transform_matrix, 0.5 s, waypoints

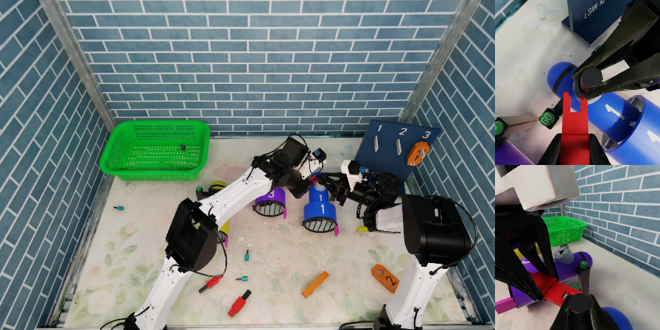R 435 -199 144, 52 85 -2, 85 -52 0, 18. L 417 -140 138, 34 -56 -75, -86 -51 -1, 23. Camera -106 45 886, 63 0 -78, -1 -100 0
right matrix: 0.012 0.854 0.520 0.435 0.013 -0.520 0.854 -0.199 1.000 -0.004 -0.017 0.144; gripper: 0.018
left matrix: 0.378 -0.861 0.341 0.417 -0.653 -0.509 -0.561 -0.140 0.656 -0.010 -0.754 0.138; gripper: 0.023

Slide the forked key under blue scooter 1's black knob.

right matrix: 0.004 0.858 0.513 0.434 0.012 -0.513 0.858 -0.199 1.000 0.003 -0.012 0.151; gripper: 0.000
left matrix: 0.371 -0.882 0.290 0.399 -0.690 -0.471 -0.550 -0.146 0.621 0.004 -0.783 0.124; gripper: 0.000
